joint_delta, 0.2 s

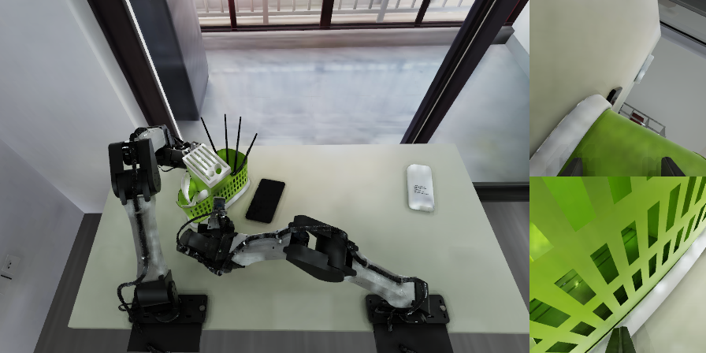R joints 77 145 103 -9 56 61, 263 210 24, 89 16 -43, 5 -97 -25, 0. L joints 9 141 104 -73 69 -3, 431 219 58, 3 -94 -33, 42 -29 86, 55. Camera -159 33 875, 55 3 -83, 1 -100 -3

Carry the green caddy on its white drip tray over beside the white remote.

R500485482493499511501 L524532572429495641458
